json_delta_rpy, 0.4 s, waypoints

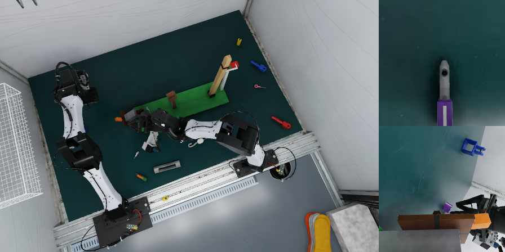R 330 132 93, 44 77 -45, -1 51 86, 91. L 550 303 40, 33 -5 -94, -15 -99 0, 35. Camera 9 12 1093, 23 -8 -97, -34 -94 0

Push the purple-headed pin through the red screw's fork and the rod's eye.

{"right": {"position": {"x": 0.0, "y": 0.1, "z": 0.1}, "rotation": {"roll": 0.1, "pitch": 0.0, "yaw": 0.0}, "grip": 0.99}, "left": {"position": {"x": 3.1, "y": 0.7, "z": -15.7}, "rotation": {"roll": -0.2, "pitch": 0.4, "yaw": 0.6}, "grip": 0.40}}
